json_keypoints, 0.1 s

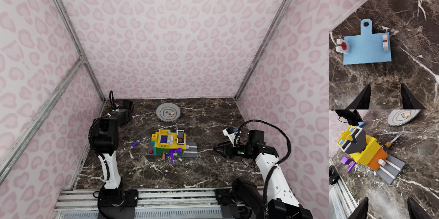R 205 -225 162, 43 71 -55, 56 -69 -46, 53. L 468 368 52, 39 44 -81, 73 -68 -2, 46. Camera -140 64 874, 66 -1 -75, -2 -100 0
{"right": {"points": [152.6, -310.6, 227.9, 184.4, -199.7, 178.7, 225.1, -250.0, 145.4]}, "left": {"points": [421.2, 314.6, 148.9, 492.7, 345.1, 51.6, 444.2, 390.2, 52.7]}}

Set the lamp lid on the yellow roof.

{"right": {"points": [152.8, -310.6, 227.8, 184.5, -199.4, 178.9, 225.6, -250.2, 145.3]}, "left": {"points": [442.3, 331.3, 156.6, 514.6, 379.9, 70.9, 479.6, 410.1, 71.0]}}
